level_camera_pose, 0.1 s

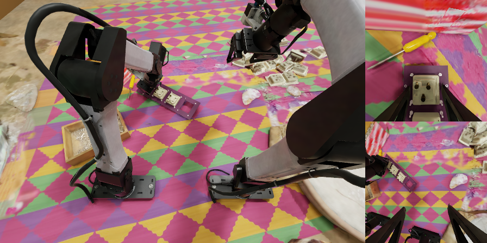R 182 298 413, -22 89 39, 97 15 19, 78. L -158 523 527, -32 82 47, 52 -26 81, 57. Camera 560, 1 85 53, 100 -1 0
R545575353478589539597515519078 L461631382468582547552474581057

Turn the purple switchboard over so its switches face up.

R539579356467588534593524527072 L461629381473580554550463579040
